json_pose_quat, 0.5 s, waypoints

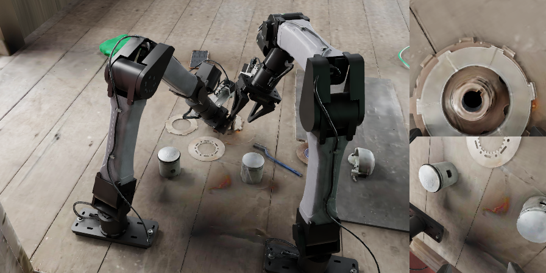R 270 -25 189, -18 42 -89, 31 -83 -46, 47. L 440 61 14, 50 -30 -81, -51 -86 1, 91. Camera -506 -101 787, 74 16 -66, 22 -98 0
{"right": {"position": [0.270, -0.025, 0.189], "rotation": [0.230, -0.956, -0.173, 0.051], "gripper": 0.047}, "left": {"position": [0.440, 0.061, 0.014], "rotation": [0.084, 0.919, -0.250, 0.294], "gripper": 0.091}}

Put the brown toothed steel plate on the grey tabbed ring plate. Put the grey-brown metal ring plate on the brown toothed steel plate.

{"right": {"position": [0.273, -0.022, 0.183], "rotation": [0.223, -0.957, -0.182, 0.046], "gripper": 0.046}, "left": {"position": [0.429, 0.073, 0.065], "rotation": [0.080, 0.922, -0.248, 0.285], "gripper": 0.092}}
